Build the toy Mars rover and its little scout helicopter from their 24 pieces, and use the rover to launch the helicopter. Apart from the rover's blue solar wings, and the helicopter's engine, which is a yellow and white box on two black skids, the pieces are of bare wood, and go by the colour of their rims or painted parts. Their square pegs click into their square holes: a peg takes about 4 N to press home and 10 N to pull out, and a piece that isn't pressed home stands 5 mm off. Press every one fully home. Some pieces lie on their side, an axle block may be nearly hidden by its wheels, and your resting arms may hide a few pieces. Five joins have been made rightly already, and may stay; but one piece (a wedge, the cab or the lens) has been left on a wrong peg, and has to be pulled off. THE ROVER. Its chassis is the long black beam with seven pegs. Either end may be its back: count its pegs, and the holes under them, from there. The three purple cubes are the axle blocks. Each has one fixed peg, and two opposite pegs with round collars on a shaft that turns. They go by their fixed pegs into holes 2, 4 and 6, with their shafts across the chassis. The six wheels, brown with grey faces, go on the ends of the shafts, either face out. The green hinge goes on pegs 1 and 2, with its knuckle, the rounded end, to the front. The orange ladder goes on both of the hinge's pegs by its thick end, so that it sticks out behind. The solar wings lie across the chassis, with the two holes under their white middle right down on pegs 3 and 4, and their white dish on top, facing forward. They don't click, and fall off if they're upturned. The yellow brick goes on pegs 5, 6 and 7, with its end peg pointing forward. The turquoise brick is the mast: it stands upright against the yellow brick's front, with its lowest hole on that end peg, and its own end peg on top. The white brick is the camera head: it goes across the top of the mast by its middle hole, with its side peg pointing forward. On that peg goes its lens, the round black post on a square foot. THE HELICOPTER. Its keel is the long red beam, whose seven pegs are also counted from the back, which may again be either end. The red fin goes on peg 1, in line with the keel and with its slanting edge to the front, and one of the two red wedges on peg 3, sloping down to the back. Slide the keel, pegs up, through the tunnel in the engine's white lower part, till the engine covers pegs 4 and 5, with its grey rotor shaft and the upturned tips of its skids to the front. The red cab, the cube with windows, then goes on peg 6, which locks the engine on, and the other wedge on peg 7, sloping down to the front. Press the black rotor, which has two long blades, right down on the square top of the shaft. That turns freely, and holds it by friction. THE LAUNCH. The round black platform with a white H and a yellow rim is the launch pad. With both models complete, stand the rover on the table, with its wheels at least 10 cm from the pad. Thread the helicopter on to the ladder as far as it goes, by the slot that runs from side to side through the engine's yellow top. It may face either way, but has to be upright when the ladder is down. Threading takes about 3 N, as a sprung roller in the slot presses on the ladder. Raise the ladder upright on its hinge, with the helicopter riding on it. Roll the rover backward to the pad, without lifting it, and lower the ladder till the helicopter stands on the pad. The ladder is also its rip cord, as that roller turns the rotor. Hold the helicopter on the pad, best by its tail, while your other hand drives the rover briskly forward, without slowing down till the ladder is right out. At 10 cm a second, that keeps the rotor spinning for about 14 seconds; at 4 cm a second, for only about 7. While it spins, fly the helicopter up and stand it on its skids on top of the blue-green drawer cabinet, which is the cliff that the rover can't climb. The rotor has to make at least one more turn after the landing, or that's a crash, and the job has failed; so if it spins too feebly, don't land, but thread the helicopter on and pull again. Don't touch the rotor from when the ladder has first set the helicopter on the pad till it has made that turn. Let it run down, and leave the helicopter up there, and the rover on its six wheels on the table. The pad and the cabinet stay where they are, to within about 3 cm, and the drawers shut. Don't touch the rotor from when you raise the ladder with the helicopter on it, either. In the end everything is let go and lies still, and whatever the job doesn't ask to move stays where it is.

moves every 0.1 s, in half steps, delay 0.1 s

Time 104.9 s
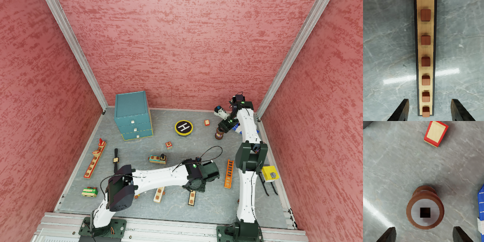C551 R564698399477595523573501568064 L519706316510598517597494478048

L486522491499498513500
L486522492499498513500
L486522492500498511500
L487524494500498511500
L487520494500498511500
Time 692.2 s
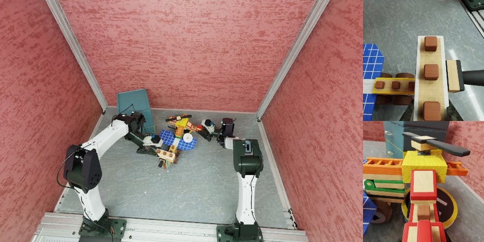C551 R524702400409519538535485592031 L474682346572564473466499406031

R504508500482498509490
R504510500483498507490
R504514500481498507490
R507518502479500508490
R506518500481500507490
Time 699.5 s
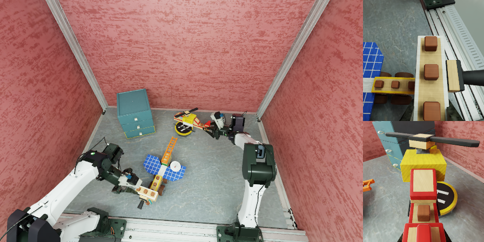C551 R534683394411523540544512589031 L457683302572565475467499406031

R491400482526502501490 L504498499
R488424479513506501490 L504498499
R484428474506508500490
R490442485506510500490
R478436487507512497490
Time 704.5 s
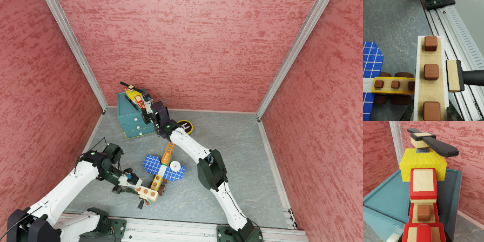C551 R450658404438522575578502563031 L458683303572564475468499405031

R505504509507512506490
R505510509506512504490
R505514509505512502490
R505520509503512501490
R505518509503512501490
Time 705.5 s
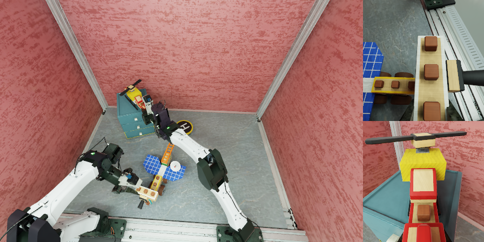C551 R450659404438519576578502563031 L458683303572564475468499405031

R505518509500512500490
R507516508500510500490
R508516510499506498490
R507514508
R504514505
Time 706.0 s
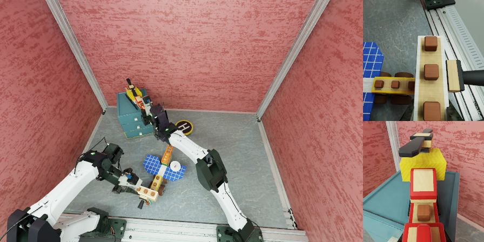C551 R450659404441517579580501560031 L458683303572564475468499405031

R503514503
R503514503
R503514503
R503512503
R501512504
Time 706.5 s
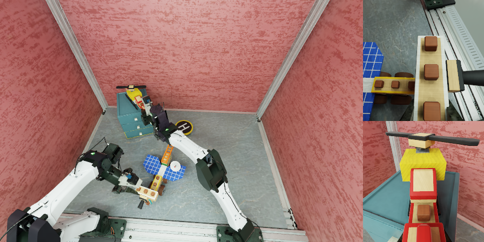C551 R450659404441517579580501560031 L458683303572564475468499405031

R501512504
R503512503
R501512504
R501512504
R501512504
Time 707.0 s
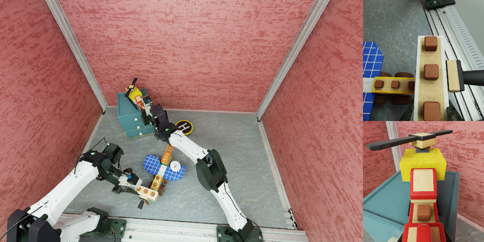C551 R450659404441517579580501560031 L458683303572564475468499405031

R501510502
R501510502
R501510502
R501510502
R501510502
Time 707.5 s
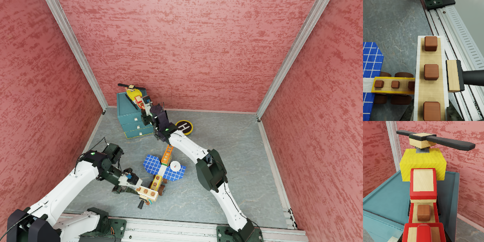C551 R450659404441517579580501560031 L458683303572564475468499405031

R501510502
R501510502
R501508502
R501510502
R501510502
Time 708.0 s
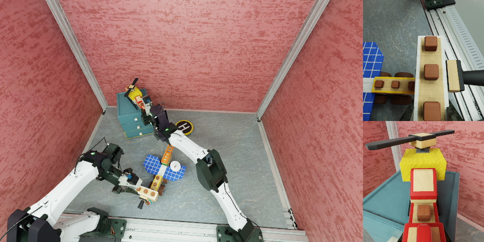C551 R450659404441518579580501560031 L458683303572564475468499405031

R501510502
R501508502
R501508502
R501508502
R501508502
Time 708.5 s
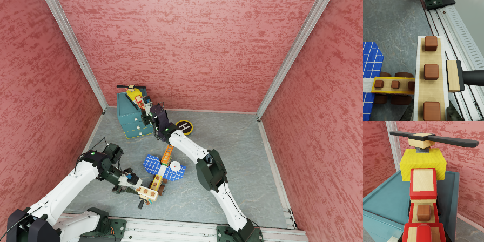C551 R450659404441518579580501560031 L458683303572564475468499405031

R501508502
R500502500500500500532 L501498502500502500532
R500494500500500500532 L501498502500502500532
R500492500500500500527 L503496501501502497526
R493454492510496509500 L515476505508502486500
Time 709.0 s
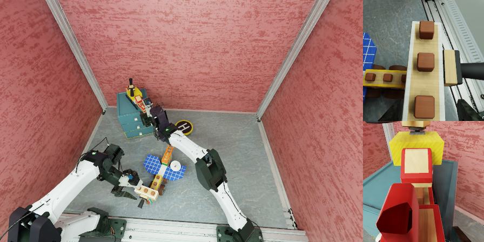C551 R452669405445528579582500557062 L455686302567569473469493405061

R484418487517492515500 L517472506508502482500
R482410486520492518500 L517472506508502482500
R492410469520492518500 L508462510507502484500
R503408454520492518500 L498452511506502487500
R515408438517492517500 L484438513505502490500
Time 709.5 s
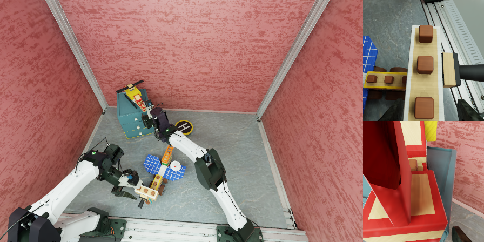C551 R454672405446530579582500557062 L456684302569567474468497405061

R518384435522492519500 L472436511500502494500
R505354453529492525500 L479454502496504495500
R493340471533492530500 L490474491494506496500
R483344483533492530500 L496490484494506496500
R483366483530492527500 L499492492495504498500
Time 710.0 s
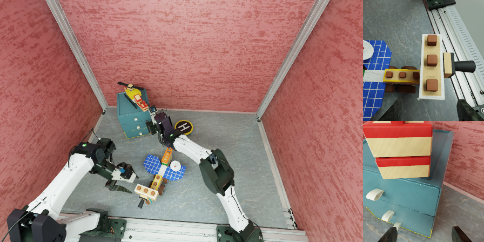C551 R459674398447534578582499557062 L452675305571566476468500405061

R491376471526492524500 L496486512505502496500
R498378462526492524500 L493480531514500497500
R501380459524494523500 L489476539519500495500
R498384462524494523500 L490480534518502497500
R491394471523494521500 L493490522510502498500
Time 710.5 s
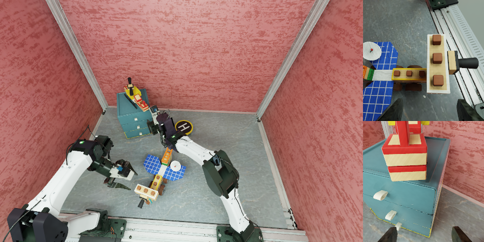C551 R461671395446531578582499557062 L451672309572566480468507406061

R491404471521494520500 L497496510
R494410472520494518500 L497498503
R497410469518494519500 L497498503
R497404469521494520500 L497498503
R496400467521494520500 L497498503
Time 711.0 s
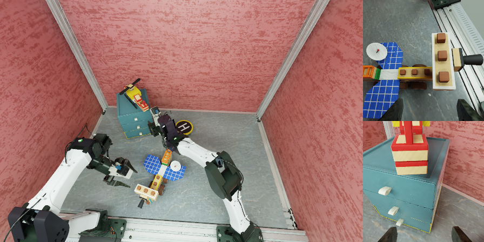C551 R463670393446531578582499557062 L451672310573566481467510406061

R494400468521494520500
R492404473521494520500
R489406478521494520500
R486410482521494520500
R487412484520494518500
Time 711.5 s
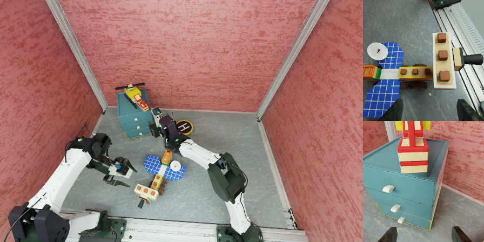C551 R464669390445530578582499557062 L450671311573566481467510406061

R487412484520494518500
R487410484520494518500
R488418485517496517500
R490438491514496514500
R492468497507498508500
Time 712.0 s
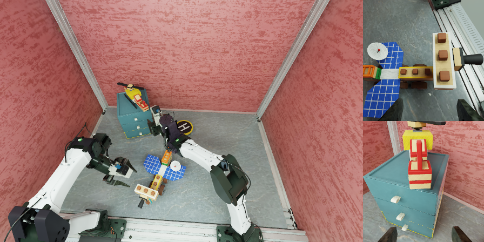C551 R463660388443522579581500558062 L450671311573566481467510406061

R496494501
R497508503
R497508503
R499508503
R499508503
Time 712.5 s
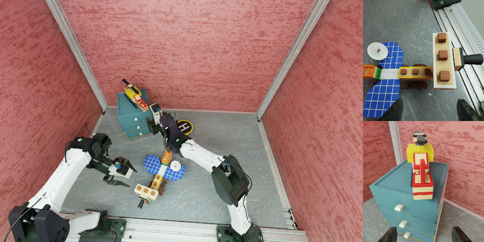C551 R463657388442518580581501559062 L450671311573566481467510406061

R499508503
R499508503
R499508503
R499508503
R499508503
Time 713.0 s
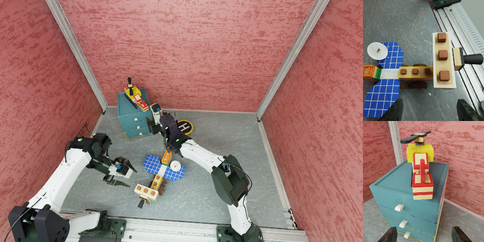C551 R463657388442518580581501559062 L450671311573566481467510406061

R499506503
R499506503
R499506503
R499506503
R499508503
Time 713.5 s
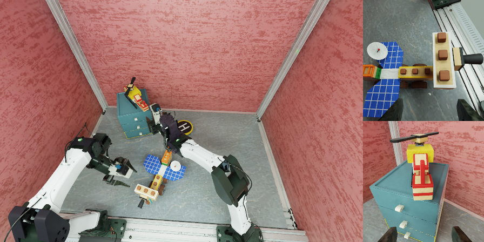C551 R463656388442518580581501559062 L450671311572566481467510406061

R501508502
R500504500
hold
hold
hold
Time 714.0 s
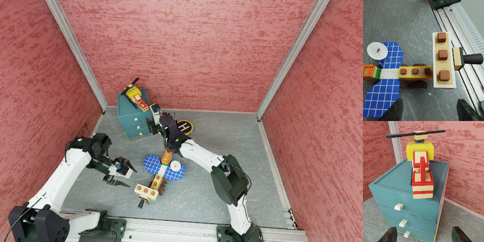C551 R463657388442519579581501559062 L450671311572566481467510406061

hold
hold
hold
hold
hold
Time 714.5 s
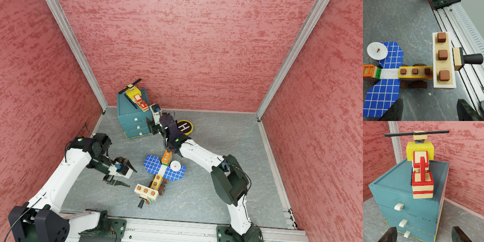C551 R463657388442519579581501559062 L450671311572566481467510406061

hold
hold
hold
hold
hold
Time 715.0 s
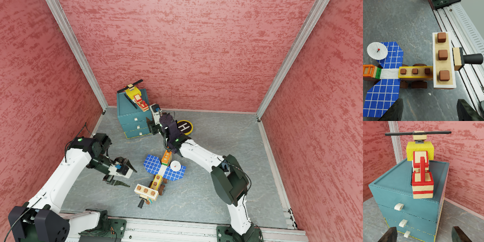C551 R463657388442519579581501559062 L450671311572566481467510406061

hold
hold
hold
hold
hold
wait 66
done
